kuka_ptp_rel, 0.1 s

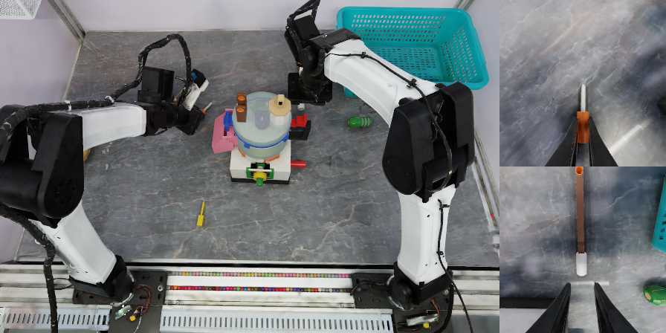R joints 25 128 107 -56 7 25, 455 -118 56, 27 -1 -96, -4 -100 0, 32. L joints -12 112 61 -3 13 18, 439 166 14, 50 -36 -79, -57 -82 1, 14. Camera 5 -2 693, 38 3 -92, 1 -100 -3

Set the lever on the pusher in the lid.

R: GRIP(32.2)
L: PTP_REL {A1 0.00, A2 -0.90, A3 0.77, A4 -1.98, A5 0.05, A6 -0.01}
L: GRIP(0.0)
